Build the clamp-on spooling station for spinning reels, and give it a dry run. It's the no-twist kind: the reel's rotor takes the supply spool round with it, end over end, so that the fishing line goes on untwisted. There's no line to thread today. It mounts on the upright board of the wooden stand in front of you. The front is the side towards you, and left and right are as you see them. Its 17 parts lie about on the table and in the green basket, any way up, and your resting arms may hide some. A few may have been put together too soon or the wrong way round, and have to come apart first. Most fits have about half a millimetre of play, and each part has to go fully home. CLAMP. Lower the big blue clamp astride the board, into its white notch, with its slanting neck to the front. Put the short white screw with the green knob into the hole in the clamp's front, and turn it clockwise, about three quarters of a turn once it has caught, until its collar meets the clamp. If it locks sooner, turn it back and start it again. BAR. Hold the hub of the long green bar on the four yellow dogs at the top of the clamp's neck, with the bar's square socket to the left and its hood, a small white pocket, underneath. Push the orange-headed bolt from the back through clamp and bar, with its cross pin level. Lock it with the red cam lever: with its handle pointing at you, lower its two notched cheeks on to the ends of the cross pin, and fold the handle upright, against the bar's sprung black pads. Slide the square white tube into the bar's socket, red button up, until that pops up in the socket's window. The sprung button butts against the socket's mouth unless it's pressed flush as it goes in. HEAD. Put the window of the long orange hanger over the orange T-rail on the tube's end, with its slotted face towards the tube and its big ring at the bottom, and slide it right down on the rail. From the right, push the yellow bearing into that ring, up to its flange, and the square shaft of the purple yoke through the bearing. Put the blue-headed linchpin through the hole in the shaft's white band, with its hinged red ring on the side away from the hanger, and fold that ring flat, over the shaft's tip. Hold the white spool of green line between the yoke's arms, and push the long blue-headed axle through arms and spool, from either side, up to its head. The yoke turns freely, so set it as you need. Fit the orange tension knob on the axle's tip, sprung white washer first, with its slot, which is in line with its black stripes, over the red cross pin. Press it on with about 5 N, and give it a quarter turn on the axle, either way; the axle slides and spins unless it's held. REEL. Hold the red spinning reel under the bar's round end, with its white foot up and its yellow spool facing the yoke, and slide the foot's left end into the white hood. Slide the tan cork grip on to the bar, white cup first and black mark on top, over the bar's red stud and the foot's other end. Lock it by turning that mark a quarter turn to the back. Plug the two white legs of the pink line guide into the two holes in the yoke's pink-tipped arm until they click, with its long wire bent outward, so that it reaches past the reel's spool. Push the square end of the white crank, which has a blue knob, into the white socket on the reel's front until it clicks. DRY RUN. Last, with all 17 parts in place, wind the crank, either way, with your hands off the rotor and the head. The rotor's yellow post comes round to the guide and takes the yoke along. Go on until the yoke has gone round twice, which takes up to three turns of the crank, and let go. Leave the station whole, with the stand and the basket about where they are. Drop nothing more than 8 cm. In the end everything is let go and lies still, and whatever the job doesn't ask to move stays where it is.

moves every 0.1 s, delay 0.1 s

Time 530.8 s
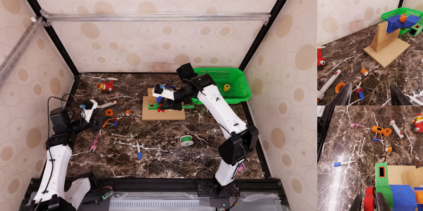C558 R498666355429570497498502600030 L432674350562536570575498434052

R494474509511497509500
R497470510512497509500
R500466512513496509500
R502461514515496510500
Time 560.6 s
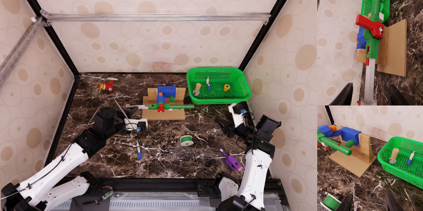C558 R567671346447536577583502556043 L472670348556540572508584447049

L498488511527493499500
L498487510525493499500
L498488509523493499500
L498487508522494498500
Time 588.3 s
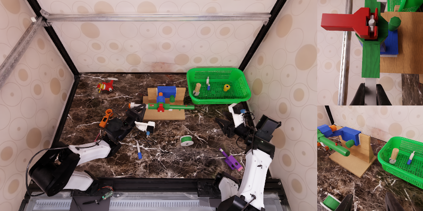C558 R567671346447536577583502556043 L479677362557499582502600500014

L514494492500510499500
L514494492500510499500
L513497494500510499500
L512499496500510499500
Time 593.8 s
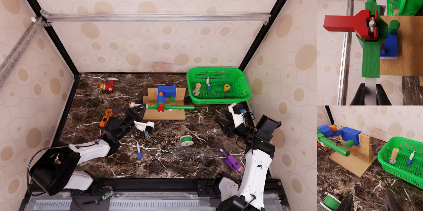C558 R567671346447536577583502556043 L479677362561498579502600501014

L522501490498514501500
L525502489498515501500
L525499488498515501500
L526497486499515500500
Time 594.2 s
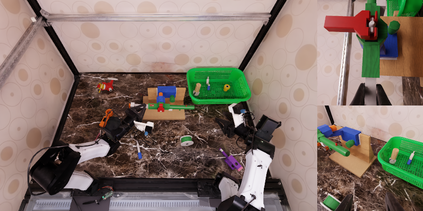C558 R567671346447536577583502556043 L479677362562498578502600501014

L527494485499516500500
L528494484499516500500
L529495482499517500500
L529497480499517501500
L529497480499517501500
L529497480499517501500
L529497480499517501500
L529497480499517500500
L529497480499517500500
L529497480499517500500
L529497480499517500500
L529497480499517501500
L529497480499517500500
L524497484499514500500
L519498487500511500500
L516498489500509500500
L513498490500508500500
L510498492500506500500
L508498493500505500500
L506498495500504500500
L506498494500504500500
L506498494500504500500
L507498494500504500500
L507498494500504500500
L505499496500503500500
L503500498500501500500
L504500498
L504500498
L504500498
L504500498
L504500498
L504500498
L504500498
L504500498
L501503497499501501490
L499506497499500502490
L499506497499500502536
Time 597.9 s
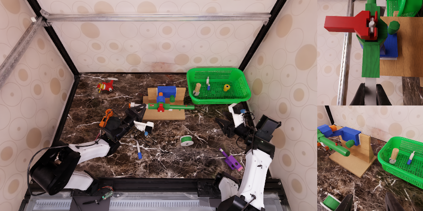C558 R567671346447536577583502556043 L479677362562498578502600501014

L499506497499500502536
L499507496499500502525
L498508496
L493512491497500503500
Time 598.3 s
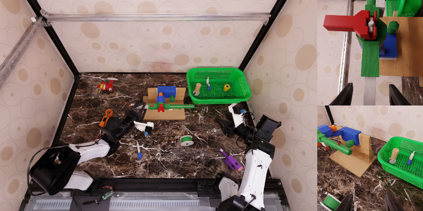C558 R567671346447536577583502556043 L479677362562499578502600500049

L489514487497500503500
L490510488497500502500
L489502489
L488500490
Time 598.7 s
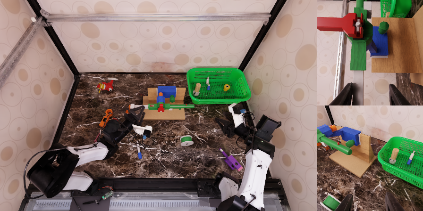C558 R567671346447536577583502556043 L477681358563503578499600497049

L488500491
L492492491502500499500
L497483491504501497500
L498485492504501497500
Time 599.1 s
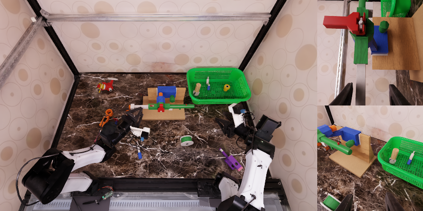C558 R567671346447536577583502556043 L474679356563501578500600499049

L498491494502501498500
L498498496
L498499497
L499499497
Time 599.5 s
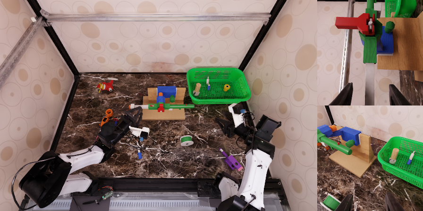C558 R567671346447536577583502556043 L474677355563499578502600500049

L499498497
L499498497
L499498498
hold
L500502500
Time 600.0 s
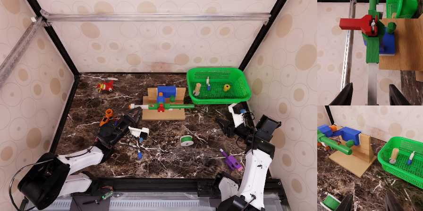C558 R567671346447536577583502556043 L474676354563498577502600501049

L500502500
hold
hold
hold
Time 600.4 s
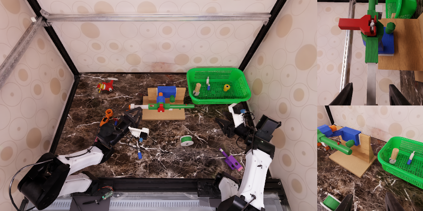C558 R567671346447536577583502556043 L474677354563498577502600500049

hold
L496506495498502502460
L492511490496504504460
L488511487495504504472
L485508487496504504493
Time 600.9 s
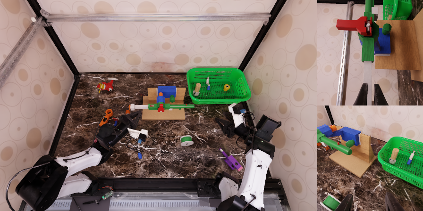C558 R567671346447536577583502556043 L472678352565501576501600498004

L487506486497505504500
L488506485497507504500
L487501485499509503500
L486497486502510503500
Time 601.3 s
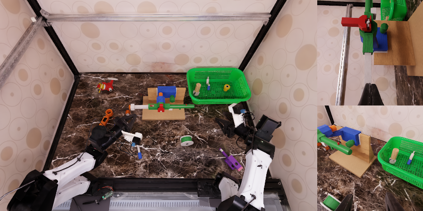C558 R567671346447536577583502556043 L467678348567503574500600496000

L485494493504510502500
L486492500505510502500
L487491507505509501500
L490485511508509501500
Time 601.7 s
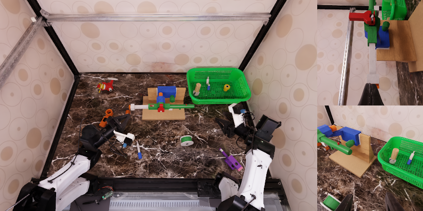C558 R567671346447536577583502556043 L459677348571502570500600497000

L494482513509509500500
L495482514509509500500
L496486514508509500500
L497488514507508499500
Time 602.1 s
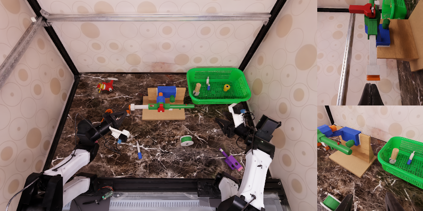C558 R567671346447536577583502556043 L456676353576501566500600499000

L498488515507508499500
L498488515506508499500
L496490517505506499500
L496492516504504500500
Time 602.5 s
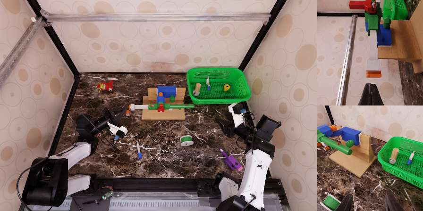C558 R567671346447536577583502556043 L455676357579499561501600500000

L496495514503502500500
L497495510
L500497507502501500500
L503499505500501500500
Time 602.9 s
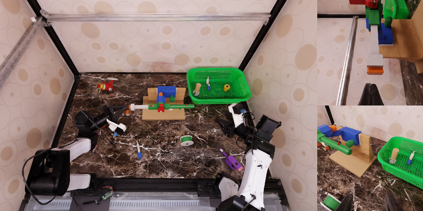C558 R567671346447536577583502556043 L454676360581498559502600501000

L505501504
L506502504499501500500
L507504504
L505503505
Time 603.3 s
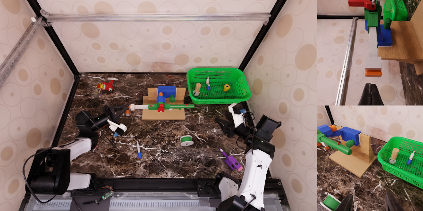C558 R567671346447536577583502556043 L455677360581498558502600500000

L503502505
L500500505
L500499505
L500499505
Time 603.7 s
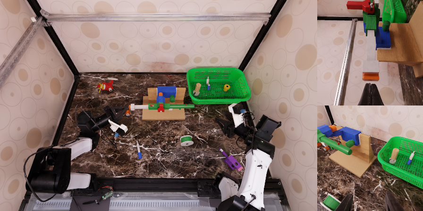C558 R567671346447536577583502556043 L456677359582499557502600500000

L500499505
L500499505
L500499504
L500497503
L500497502
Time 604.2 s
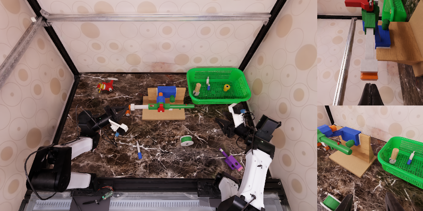C558 R567671346447536577583502556043 L456678360582499558502600499000

hold
hold
hold
hold
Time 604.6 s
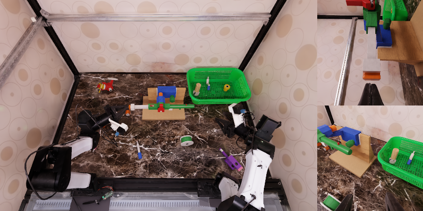C558 R567671346447536577583502556043 L456677361581499558502600500000

L502502501498499500500
L503503503497498500500
L506503502497499500500
L506503501
L507503500498500501500
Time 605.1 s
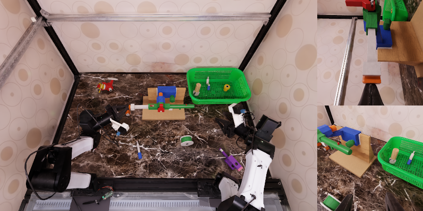C558 R567671346447536577583502556043 L458677361581499559502600500000

L506504500
L506503498
L507503497498503501500
L507503496498504500500
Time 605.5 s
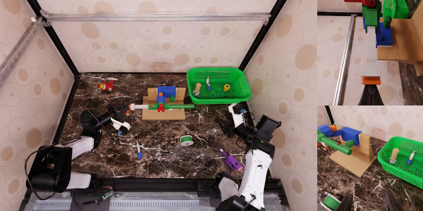C558 R567671346447536577583502556043 L458677362579499561502600499000

L508502495499504500500
L508502494499504500500
L508502494499505500500
L507501494500505500500
L507500493501504500500
L507500493500504500500
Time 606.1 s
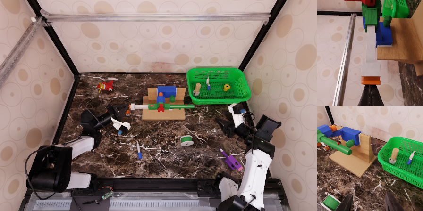C558 R567671346447536577583502556043 L458677362579499561502600499000

L507500493500505500500
L507500493500505500500
L507500493500504500500
L507500493500504500500
L507500493500504500500
L507500494500504500500
L507500494500504500500
L504500496500503500500
L501500498500501500500
L499500499500500500500
L498500501500499500500
L498500501
L498500501
L498500501
L498500501
L500501500
L502501499500501500500
L502501499
L502501499
L502501499
L502501499
L502501499
L502501499
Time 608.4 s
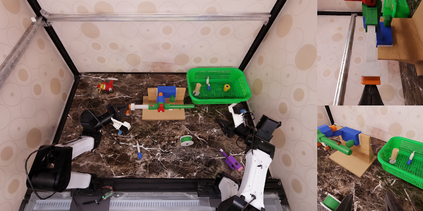C558 R567671346447536577583502556043 L458677363579499561502600500000

L502501498
L502501498
L501501498
L501501498
L501501498
L501501498
L501501499
L501501499
L501500499
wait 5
L499500497499502500500
L497501495499504500500
L496501495499504501500
L496501496499504500500
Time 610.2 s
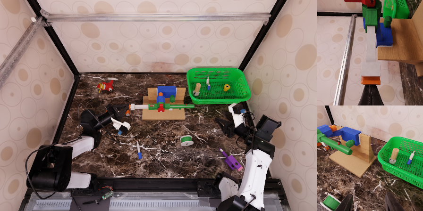C558 R567671346447536577583502556043 L458677362580499560502600500000

L496500498
L496500499
L496500500
L496500501
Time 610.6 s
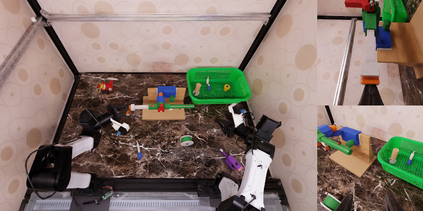C558 R567671346447536577583502556043 L458677361582499557502600499000

L496500501
L496499502
L496499503
L497499503
